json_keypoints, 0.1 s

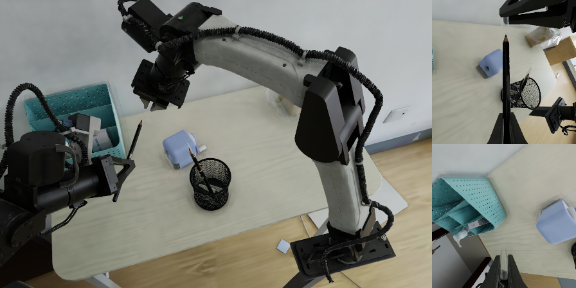R 346 33 189, 19 39 -90, -38 -81 -44, 9. L 216 96 179, 48 -68 -55, -35 -73 59, 6. Camera -122 2 740, 52 -13 -84, -23 -97 0
{"right": {"points": [323.2, -13.9, 297.4, 351.7, 44.9, 195.7, 340.8, 21.5, 183.2]}, "left": {"points": [158.8, 177.6, 245.1, 211.8, 86.4, 186.4, 221.0, 105.3, 171.1]}}

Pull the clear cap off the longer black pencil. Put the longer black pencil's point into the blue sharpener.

{"right": {"points": [331.6, -11.9, 283.7, 355.8, 42.1, 178.7, 347.0, 23.2, 169.4]}, "left": {"points": [152.4, 182.1, 239.3, 202.6, 94.9, 173.1, 209.5, 109.8, 161.7]}}
